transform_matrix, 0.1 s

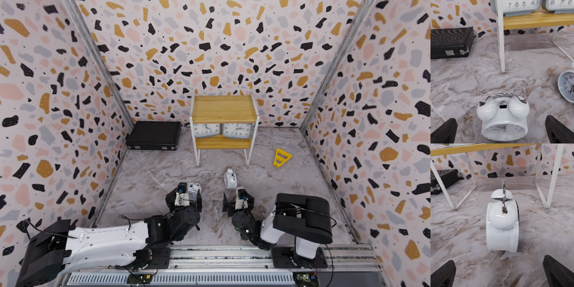R 236 -66 70, 96 18 -20, 16 -98 -8, 88. L 215 139 140, 95 -7 -31, -8 -100 -2, 93. Camera -110 27 807, 67 -1 -75, -1 -100 0
right matrix: 0.209 0.164 0.964 0.236 -0.040 -0.984 0.176 -0.066 0.977 -0.075 -0.200 0.070; gripper: 0.088
left matrix: 0.303 -0.077 0.950 0.215 -0.047 -0.997 -0.066 0.139 0.952 -0.025 -0.305 0.140; gripper: 0.093

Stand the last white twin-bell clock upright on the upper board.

right matrix: 0.210 0.165 0.964 0.239 -0.037 -0.984 0.177 -0.065 0.977 -0.073 -0.201 0.069
left matrix: 0.304 -0.079 0.949 0.216 -0.042 -0.997 -0.069 0.138 0.952 -0.019 -0.307 0.138
